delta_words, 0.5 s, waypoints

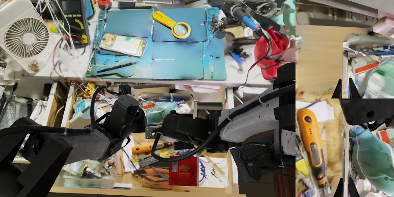R 1 744 185, -46 83 30, 1 -33 94, 7. L -97 753 238, 26 81 52, 96 -29 -3, 10. Camera 700, -9 93 37, 100 9 0

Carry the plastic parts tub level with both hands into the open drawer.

R left 4 down 10 away 4 tipaway 1 ccw 1 tipleft 1 close 7 L left 8 down 16 away 1 ccw 2 close 10
